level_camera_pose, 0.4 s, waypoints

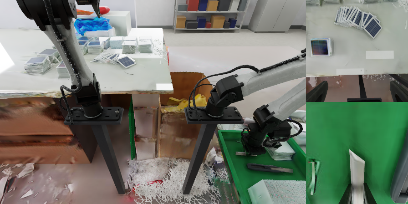R 461 657 398, 12 99 0, -5 1 -100, 17. L -269 115 688, 2 89 45, 100 -2 -1, 94. Camera 1205, 0 64 77, 100 0 0
R615664349512599500495501400017 L433529422502589545600498499094

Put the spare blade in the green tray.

R616664348513599499492500400000
